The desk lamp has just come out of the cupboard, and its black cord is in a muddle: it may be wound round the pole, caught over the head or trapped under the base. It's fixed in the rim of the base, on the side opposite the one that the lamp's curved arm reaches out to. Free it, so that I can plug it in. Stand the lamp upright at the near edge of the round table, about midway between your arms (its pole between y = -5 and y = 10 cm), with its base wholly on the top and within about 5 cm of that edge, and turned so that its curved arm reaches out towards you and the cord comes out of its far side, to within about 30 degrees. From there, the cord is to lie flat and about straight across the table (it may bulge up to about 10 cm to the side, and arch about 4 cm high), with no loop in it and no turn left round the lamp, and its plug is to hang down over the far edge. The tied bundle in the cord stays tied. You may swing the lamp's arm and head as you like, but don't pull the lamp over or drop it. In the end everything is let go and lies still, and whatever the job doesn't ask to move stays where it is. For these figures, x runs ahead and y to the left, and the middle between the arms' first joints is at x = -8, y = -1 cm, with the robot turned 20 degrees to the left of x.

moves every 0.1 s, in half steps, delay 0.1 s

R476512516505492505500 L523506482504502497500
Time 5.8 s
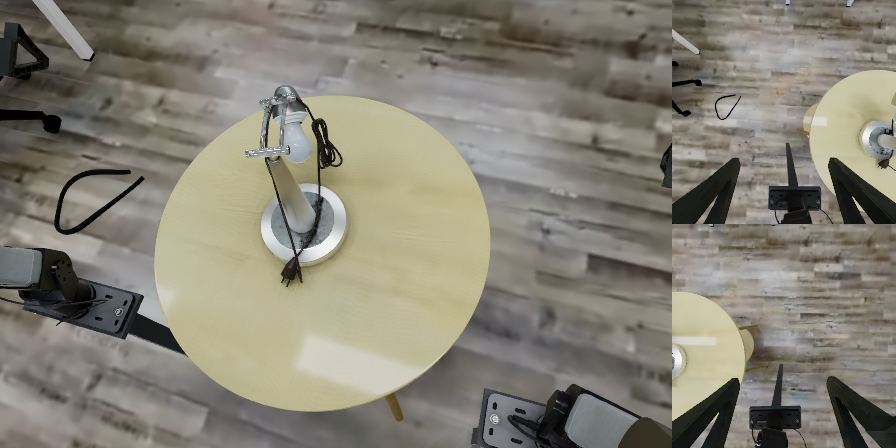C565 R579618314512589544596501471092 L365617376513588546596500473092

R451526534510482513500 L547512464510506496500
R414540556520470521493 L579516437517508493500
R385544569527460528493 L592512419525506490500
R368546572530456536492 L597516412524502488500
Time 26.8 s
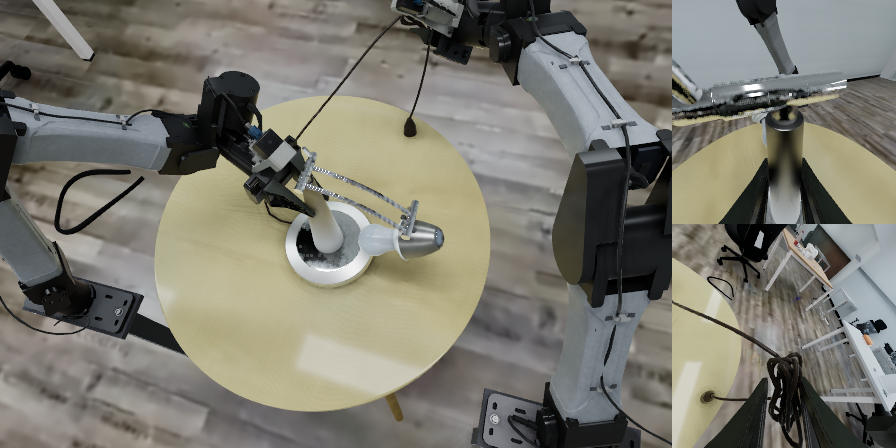C565 R509636398437543565534440572034 L471652327577519439437501422031

L500510502497498507490
L500510502499498504490
L502508502
L502508502
L502508502
L502508502
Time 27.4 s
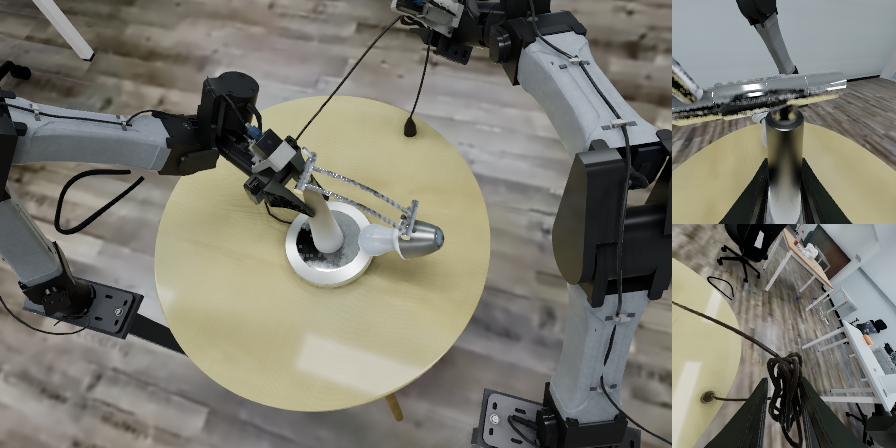C565 R509637398437543565534440572034 L471652327577519439437501422031

L502506502
L502506502
L502506502
L502506502
L502506502499498504539
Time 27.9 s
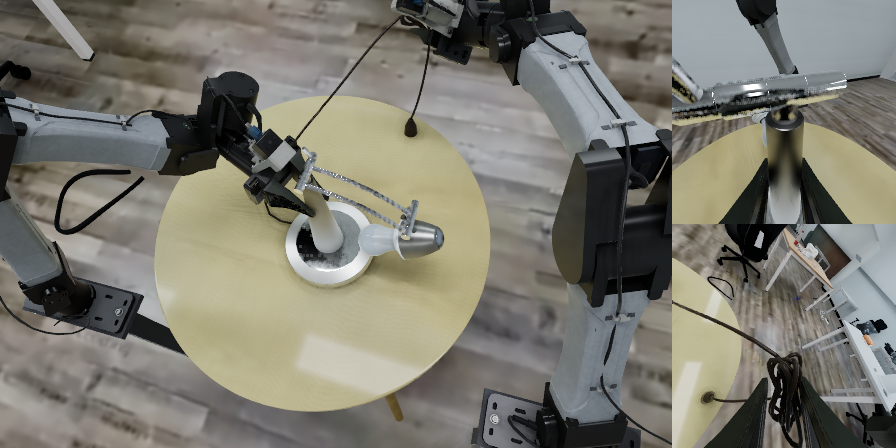C565 R509637398437543565534440572034 L471652327577519439437501422031

L502506502499498504539
L502492500505502493523
L499462492511510480500
L498460490511512478500
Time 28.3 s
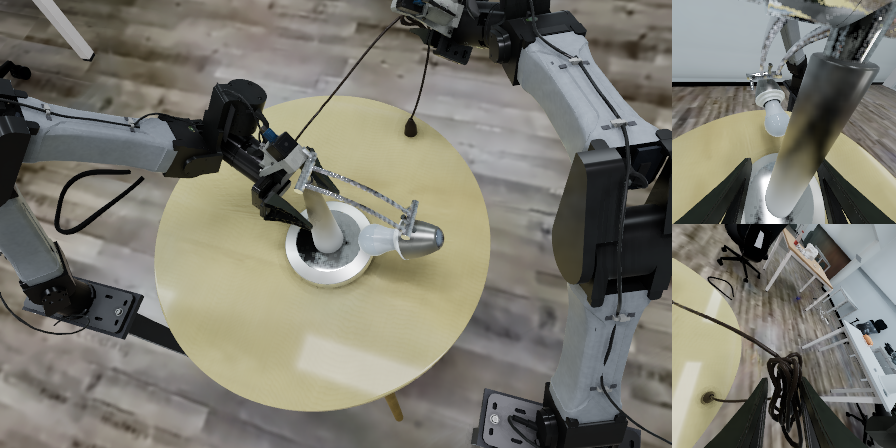C565 R509637398437543565534440572034 L472658328578525443443490418068

L496462490511510480500
L493468493508494485500
L490474500506476489500
L486488502500460498500
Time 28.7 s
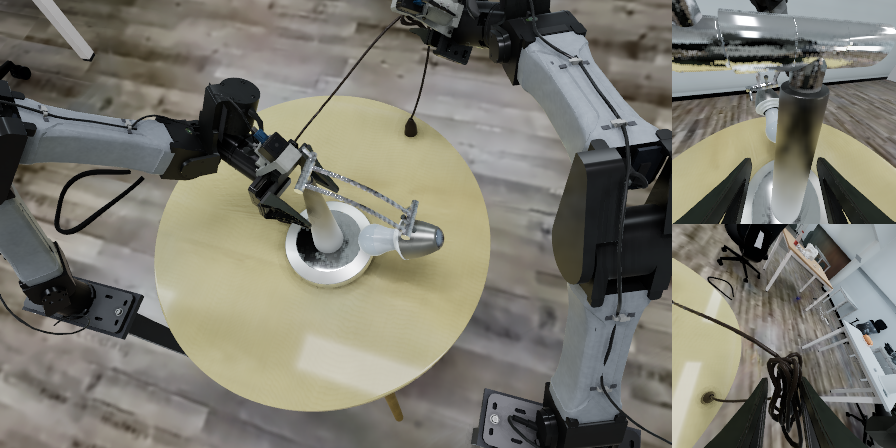C565 R509637398437543565534440572034 L471654328581519445443502418068

L492506511493450505500
L500518510489446510500
L504526512489442510500
L506526515491440507500
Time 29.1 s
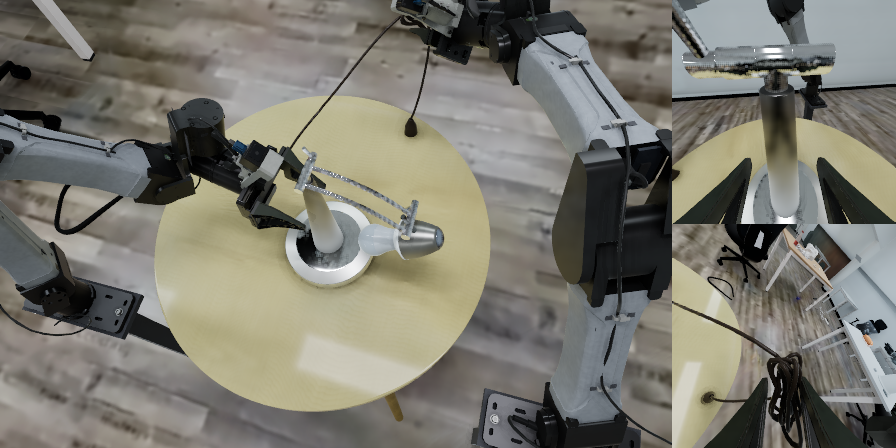C565 R509637398437543565534440572034 L469655327591519464463502407068

L507526519493438505500
L505526521493436505500
L504524524495436505500
L502520526494434503500
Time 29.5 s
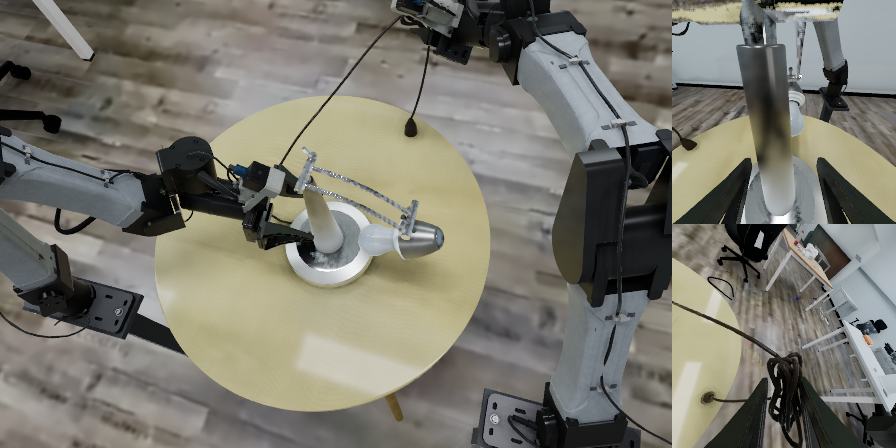C565 R509637398437543565534440572034 L469660326597521487487501401068

L503516530496434501500
L499516531496434501500
L497522531496432501500
L495528531496432503500
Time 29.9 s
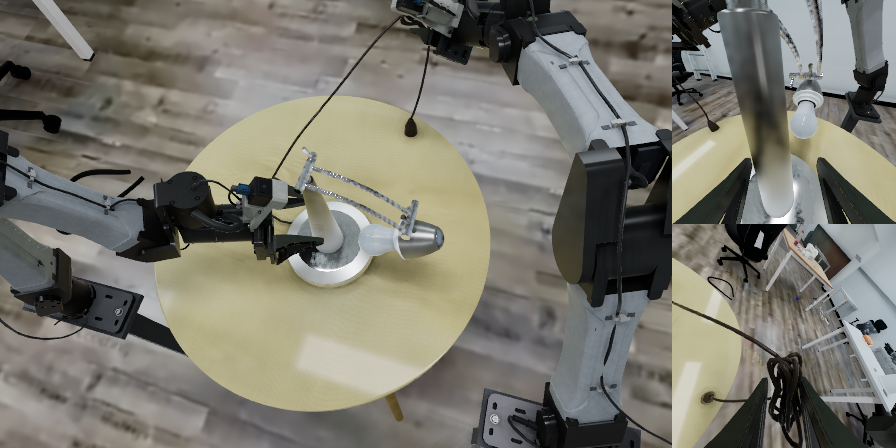C565 R509637398437543565534440572034 L470660326597519513513501401068

L491536532496432503500
L493532535496432503500
L498522537498432498500
L504506538499432494496
